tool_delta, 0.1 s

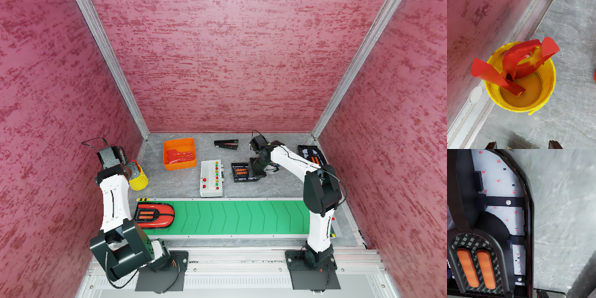R 150 799 490, -26 96 7, 12 11 -99, 16. L -416 688 428, -31 79 53, 86 0 50, 36. Camera 892, 1 77 64, 100 -1 0

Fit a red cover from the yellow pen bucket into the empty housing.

R497502491501498499501 L500500500500500500499
